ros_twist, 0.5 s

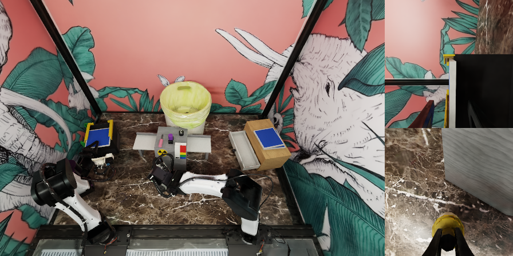R 231 72 75, 50 26 -83, 48 -88 2, 17. L 382 423 141, 99 -16 0, 0 0 -100, 43. Camera -122 -35 904, 63 -3 -77, -1 -100 3

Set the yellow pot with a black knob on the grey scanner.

right_twist: {linear: {x: -0.001, y: -0.001, z: 0.000}, angular: {x: 0.00, y: 0.00, z: 0.00}}
right_gripper: {position: 0.042}
left_twist: {linear: {x: 0.000, y: 0.000, z: 0.000}, angular: {x: 0.00, y: 0.00, z: 0.00}}
left_gripper: {position: 0.000}
